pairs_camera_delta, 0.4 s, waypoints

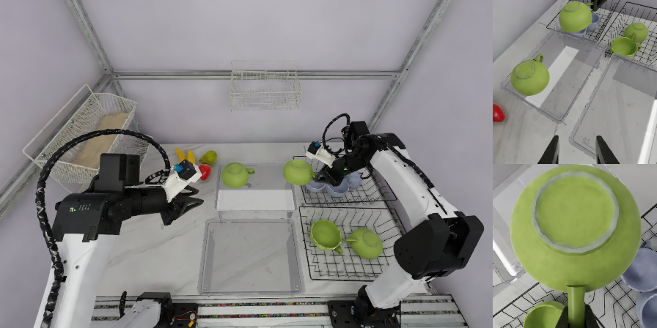R 250 52 726, -44 41 80, 60 -54 60, 11. L -128 85 534, 69 5 73, 49 70 -52, 28. Camera 796, 1 -64 -76

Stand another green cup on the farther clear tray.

R: position x=-55 y=-48 z=+14 rotation rx=+9.7 ry=-17.6 rz=-14.3 grip=-11 | L: position x=+0 y=+3 z=+12 rotation rx=-3.7 ry=+1.0 rz=-0.2 grip=+1
